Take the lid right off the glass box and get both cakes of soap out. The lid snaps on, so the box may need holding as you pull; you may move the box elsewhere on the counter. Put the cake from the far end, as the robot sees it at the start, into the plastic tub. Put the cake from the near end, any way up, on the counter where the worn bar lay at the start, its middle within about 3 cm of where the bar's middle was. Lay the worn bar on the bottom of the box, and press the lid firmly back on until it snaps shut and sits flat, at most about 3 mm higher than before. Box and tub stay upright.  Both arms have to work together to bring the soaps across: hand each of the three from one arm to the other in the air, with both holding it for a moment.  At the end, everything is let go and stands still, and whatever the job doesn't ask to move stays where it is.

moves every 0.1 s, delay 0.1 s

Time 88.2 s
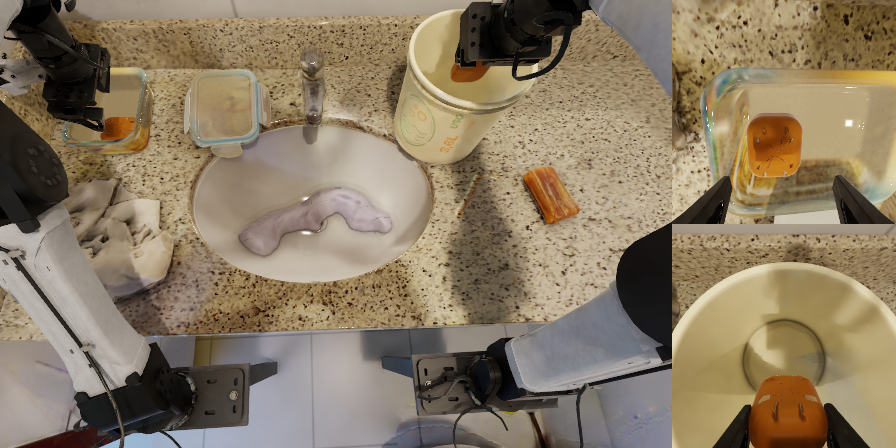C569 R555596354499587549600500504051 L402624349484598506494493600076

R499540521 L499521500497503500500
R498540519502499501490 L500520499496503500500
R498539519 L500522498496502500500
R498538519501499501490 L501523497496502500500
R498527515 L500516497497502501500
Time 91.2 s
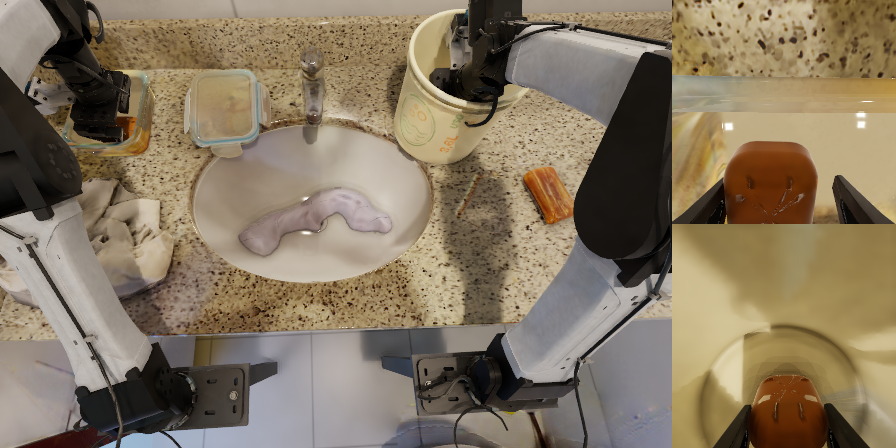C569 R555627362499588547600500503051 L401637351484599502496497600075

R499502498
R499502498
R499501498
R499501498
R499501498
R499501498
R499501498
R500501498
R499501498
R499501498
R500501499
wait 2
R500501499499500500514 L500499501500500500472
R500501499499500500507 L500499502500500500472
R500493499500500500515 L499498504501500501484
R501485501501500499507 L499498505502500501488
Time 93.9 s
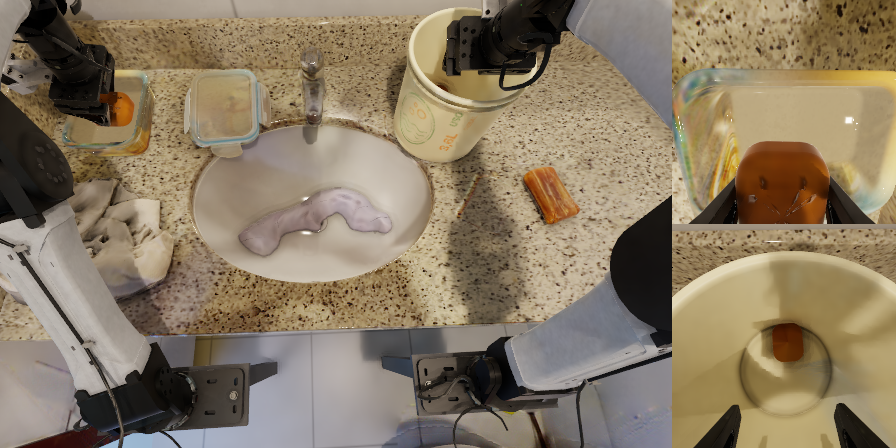C569 R555598355497587549600501504067 L403621352486598511496489599059

R494436469508503509500 L538442489514500478490
R486446463511505515500 L541446486513499477490
R480462459511506520500 L544454484511499476490
R477473462512507523500 L545461485510499476490
R473478470514507525500 L547467486509499475490
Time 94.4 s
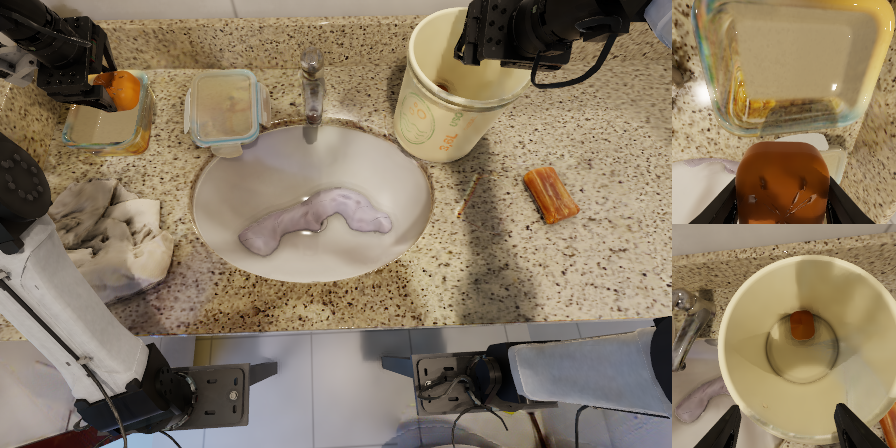C569 R550584340485582555599517501067 L417609347510598519493482598059

R471477476517508526500 L550468487508500475490
R467474483520508526500 L551468488508500476490
R463473488521508526500 L553468490507500476490
R461474495522508527506 L555468490506500476490
R461476499522508528506 L555468491505500475490
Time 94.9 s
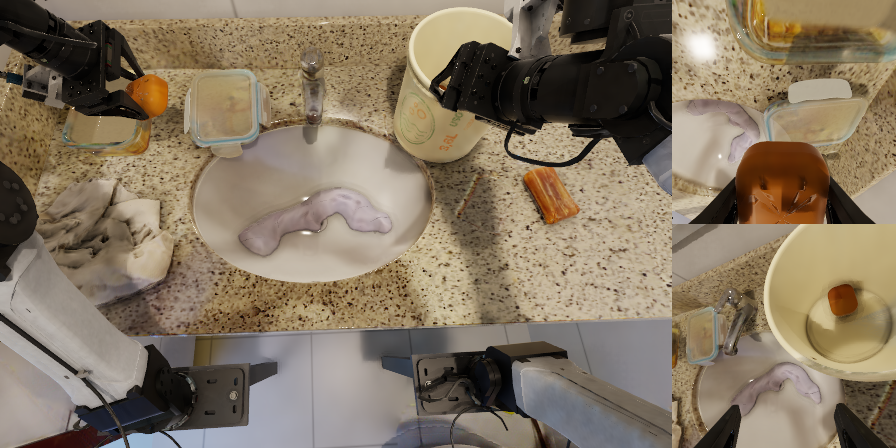C569 R538585327468569565589545496070 L433605342535592519489484598059

R461478504521507529507 L555468489504500475490
R461477507520507530500 L555468489503499474490
R461475510519506531505 L555467489502500473490
R462473510518504532500 L554466490502500472490
R466471509516503533505 L554466490502500471490
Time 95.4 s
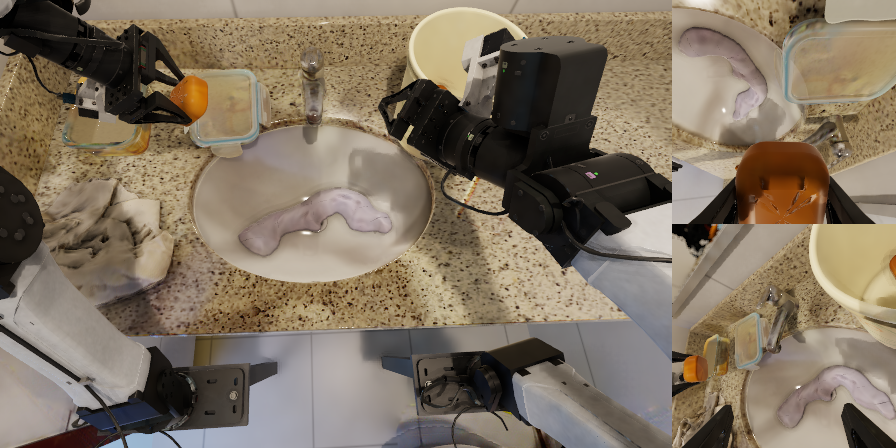C569 R524592324454553571574567497078 L449603338555582515487491599059

R467469509514502533500 L555466488501500471490
R468469507512500534500 L555464489502500470490
R468471506509498533500 L555462490502501469490
R471472504507497533500 L547462492503501471490
R472470503506496533500 L540463494503500473490
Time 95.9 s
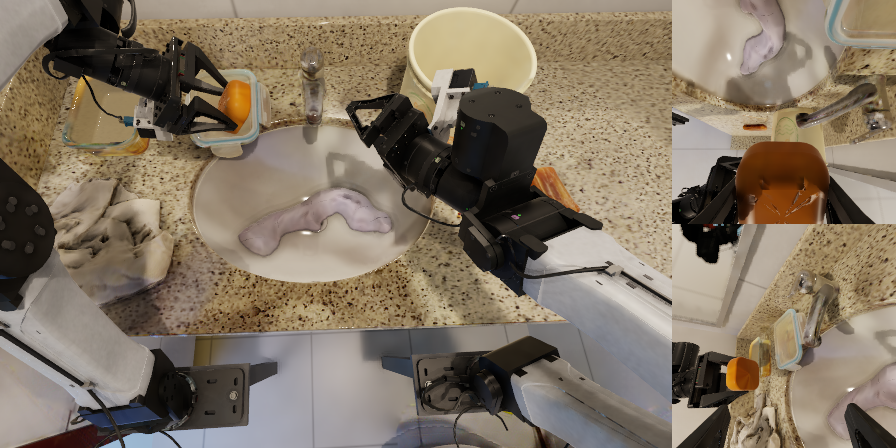C569 R511595324439533572545589498082 L469601333577563508489502599059

R475469501506496531505 L532464495504500476490
R478469500506496529505 L527464495504499479490
R480468500506496528505 L526464495504500480490
R481469500505496527500 L525464494504500480490
R486469500506498521500 L519466495504500483490
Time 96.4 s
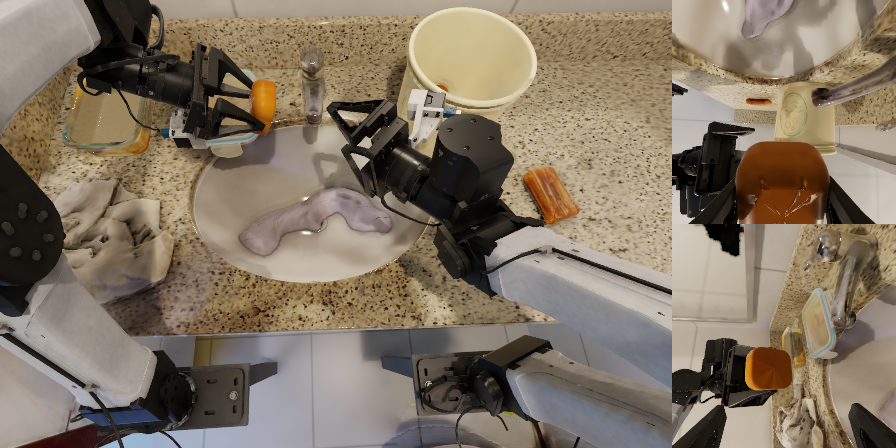C569 R502597324428517567517598493089 L478599332586550506490506599059

R488469499506498520500 L517467494504500484490
R489470498506499519500 L516467495504500484490
R489475499505498518500 L517467493504500484490
R493477499505499514500 L514468494504500486490
R494474499506499514500 L510468495504500488490
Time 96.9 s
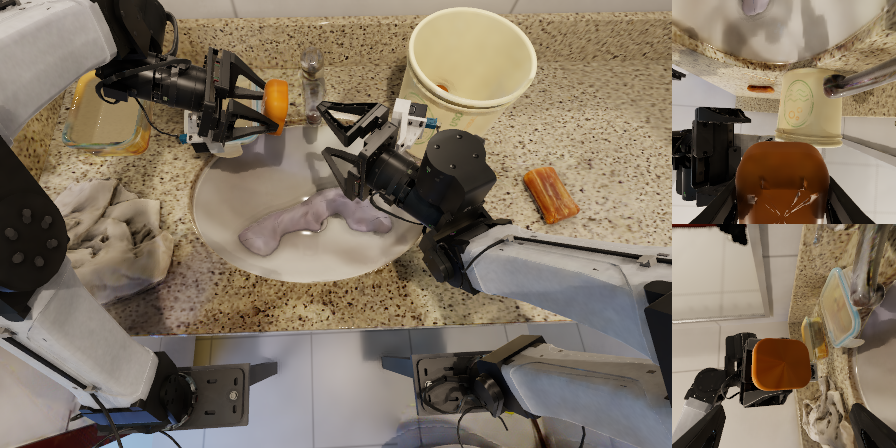C569 R498597323424508565502599490089 L483599331590544505491508599059

R493474498505499515500 L507468497505500489490
R491478498504499516500 L506469496505500490490
R491480497503499515500 L505469496505500490490
R495478498505500512500 L505469496505500490490
R499475500506501510500 L505472496504500491490
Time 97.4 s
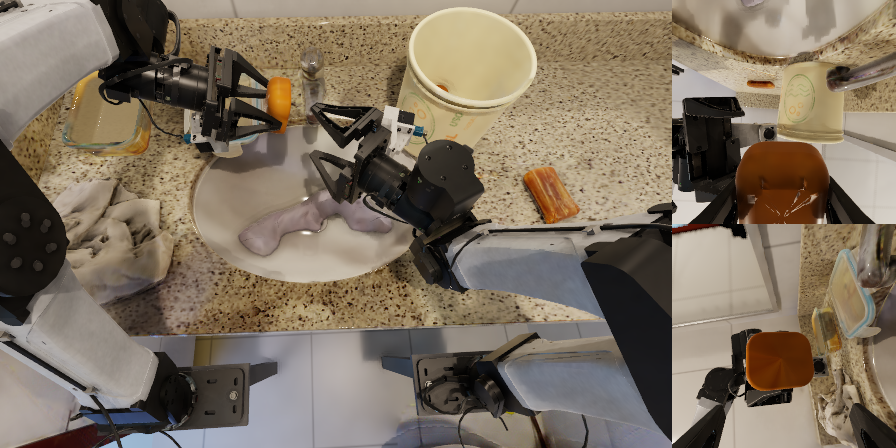C569 R495597322422501563491599486089 L484596331591541506491506599059

R501475501507502508500 L504480496502500492490
R501479501506502506500 L502491498500500495490
R501481501506502505500 L501498499499500497490
R501483501506501504500
R501484501505501504500 L500502501
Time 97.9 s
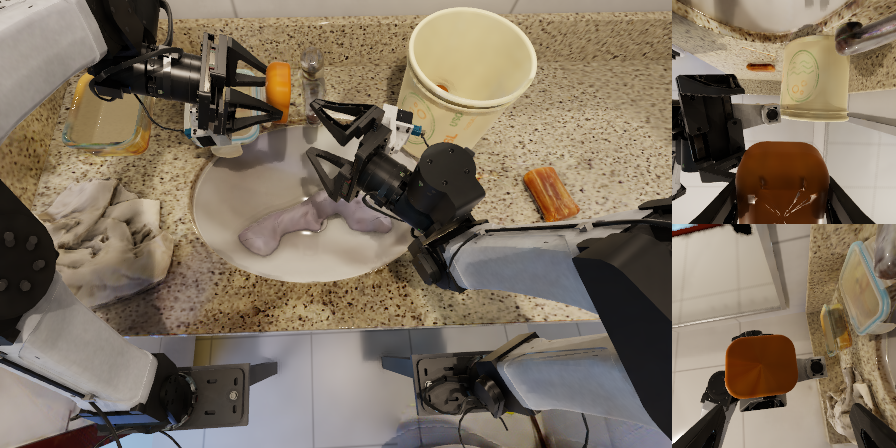C569 R494594322422496563486598489089 L485590330594534507491504599059

R501488501504501503500 L499503501
R501492501502501502500 L499503501
R500495501 L499503501
R500497501 L500503500
R500498500 L500503500
